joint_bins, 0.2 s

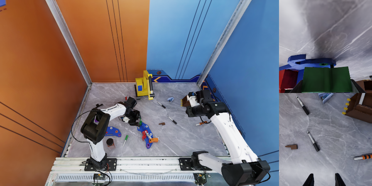R joints 6 67 70 -65 -1 -2, 267 -274 219, 47 6 -88, 14 -99 0, 30. L joints -29 105 65 -35 31 -114, 282 56 45, -5 -54 -84, 99 -14 3, 64. Camera -128 55 874, 65 0 -76, 0 -100 0

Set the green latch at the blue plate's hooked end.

128 128 128 128 128 128 82 128 128 127 128 128 128 63
